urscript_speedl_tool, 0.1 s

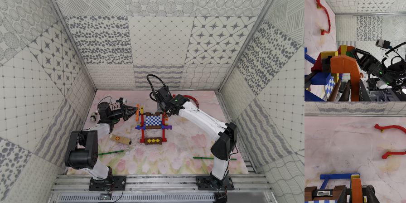R 79 653 504, -3 76 65, 100 1 3, 30. L -98 654 474, 95 0 30, 0 -100 -1, 13. Camera 881, 0 77 64, 100 0 0

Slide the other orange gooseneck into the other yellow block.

speedl(in_tool([0.000, 0.000, 0.000, 0.00, 0.00, 0.00]), a=5) # right
rq_move(173) # right
speedl(in_tool([0.000, 0.000, 0.000, 0.00, 0.00, 0.00]), a=5) # left
rq_move(255) # left
